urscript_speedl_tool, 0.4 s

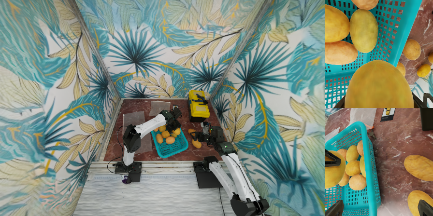R 274 719 310, -46 66 59, 87 46 15, 92. L 122 735 352, 40 92 1, 81 -35 47, 65. Camera 905, 1 78 62, 100 -2 0

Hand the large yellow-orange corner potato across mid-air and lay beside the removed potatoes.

speedl(in_tool([0.027, -0.046, 0.012, 0.14, 0.31, 0.28]), a=5) # right
rq_move(1) # right
speedl(in_tool([0.052, 0.110, 0.018, -0.39, -0.21, -0.03]), a=5) # left
rq_move(186) # left
